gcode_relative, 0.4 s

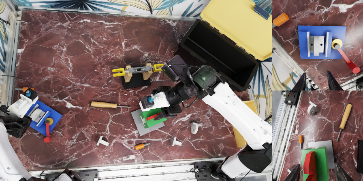R 245 7 179, -30 45 -84, 95 25 -20, 59. L 227 463 109, 11 -7 -99, -53 -85 0, 36. Camera 153 197 857, 23 -18 -96, -4 -98 17

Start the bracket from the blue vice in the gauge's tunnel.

T1 G91 G1 X13.0 Y-81.0 Z-50.8 A13.1 B3.5 C2.6 S59.8
T2 G91 G1 X0.1 Y0.4 Z1.0 A0.1 B-0.2 C0.1 S36.4
